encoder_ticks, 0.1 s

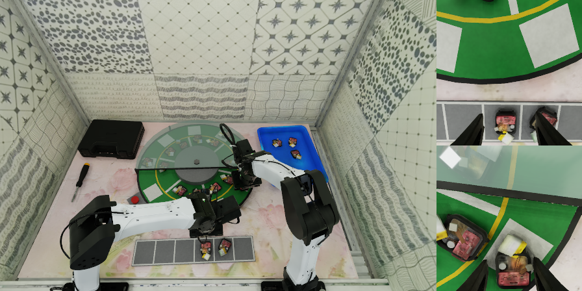R joints 21 106 71 -39 2 10, 370 -173 44, 25 6 -97, 19 -98 -1, 50. L joints -67 111 84 -56 -14 -70, 187 -35 69, 25 0 -97, 6 -100 2, 56. Camera -110 -61 874, 63 -1 -77, -1 -100 1
2286,3256,2854,1607,2073,2156,50,1281,3314,2999,1409,1887,1247,56

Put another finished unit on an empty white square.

2304,3231,2852,1580,2092,2224,50,1327,3320,3051,1357,1901,1287,56
